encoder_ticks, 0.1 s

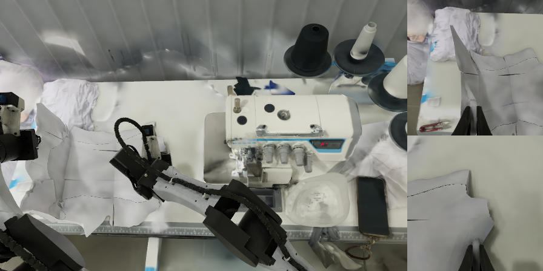R joints 58 143 113 -26 32 40, 397 221 37, 71 11 -70, 13 -99 -2, 9. L joints 45 98 92 -54 24 35, 347 475 228, 61 3 -79, 5 -100 1, 9. Camera -7 -1 866, 50 9 -86, 4 -100 -8
2702,3677,3330,1758,2418,2501,9,2556,3159,3091,1436,2324,2445,9

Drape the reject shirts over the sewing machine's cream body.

2702,3658,3322,1729,2418,2501,0,2557,3164,3100,1428,2325,2446,0
